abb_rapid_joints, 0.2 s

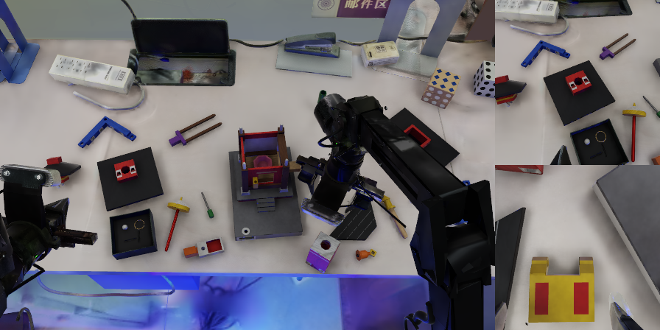R joints 20 127 104 -73 -7 -133, 374 -157 37, -16 8 -98, 48 88 -1, 67. L joints 2 47 47 -34 9 6, 287 284 226, 80 -14 -58, -16 -99 1, 0. Camera 0 -2 862, 48 1 -88, -1 -100 -1
T_ROB_R: MoveAbsJ [20.0,127.4,103.8,-72.9,-7.0,-133.4], vmax, fine, tool0;
T_ROB_R: g_MoveTo 67.3;
T_ROB_L: MoveAbsJ [1.7,46.7,47.2,-34.4,8.7,6.3], vmax, fine, tool0;
T_ROB_L: g_MoveTo 0.0;

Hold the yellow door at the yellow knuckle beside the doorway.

T_ROB_R: MoveAbsJ [20.0,127.5,102.2,-71.1,-7.4,-133.1], vmax, fine, tool0;
T_ROB_R: g_MoveTo 67.5;
